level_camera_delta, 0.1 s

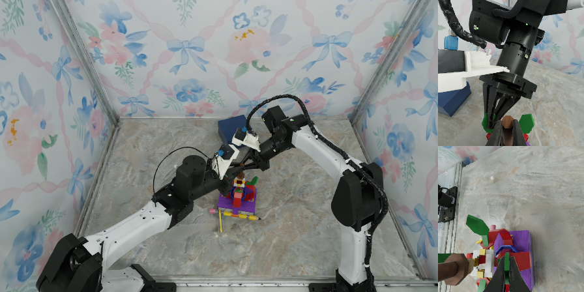R 75 704 469, -74 66 -16, 13 37 92, 3. L 60 632 420, 79 23 57, 59 -3 -81, 12. Camera 881, 0 78 62, 100 0 0

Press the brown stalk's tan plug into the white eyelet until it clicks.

R500500500500500500497 L499513500505499497494
